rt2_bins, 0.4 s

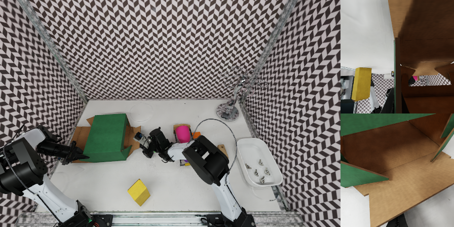R 355 121 21, 31 79 -52, 93 -36 1, 0. L 268 370 82, 6 -73 -68, 100 5 3, 4. Camera -42 -53 797, 64 0 -77, 0 -100 -1

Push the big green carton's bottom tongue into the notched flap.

0 127 135 134 129 128 128 252 128 128 128 128 128 128 255
